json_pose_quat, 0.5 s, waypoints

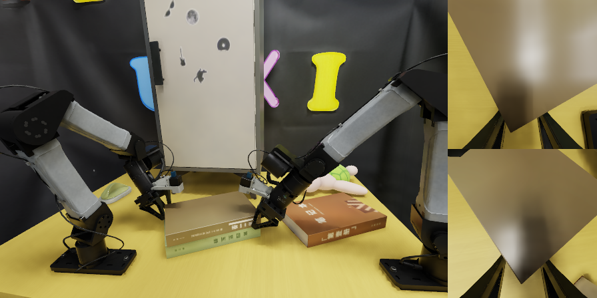R 130 -25 53, 16 59 -79, 96 -27 0, 54. L 159 266 55, -6 -48 -88, -99 10 1, 45. Camera -411 -2 414, 96 12 -26, 11 -99 -5
{"right": {"position": [0.130, -0.025, 0.053], "rotation": [0.197, -0.755, -0.570, -0.257], "gripper": 0.054}, "left": {"position": [0.159, 0.266, 0.055], "rotation": [0.188, 0.651, -0.718, 0.162], "gripper": 0.045}}

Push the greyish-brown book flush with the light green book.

{"right": {"position": [0.129, -0.024, 0.053], "rotation": [0.200, -0.753, -0.571, -0.258], "gripper": 0.058}, "left": {"position": [0.162, 0.272, 0.056], "rotation": [0.184, 0.648, -0.717, 0.176], "gripper": 0.057}}
